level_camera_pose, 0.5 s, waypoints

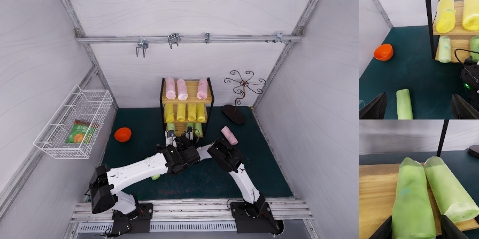R 69 851 600, 16 28 95, 99 -1 -16, 60. L -73 645 384, -33 46 82, 94 21 26, 79. Camera 892, -1 76 65, 100 1 0
R517713400516528595599499484060 L482661346467546582594521526079

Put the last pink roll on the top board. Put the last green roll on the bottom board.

R523707383511532594599499489076 L479670342460544580591527531080
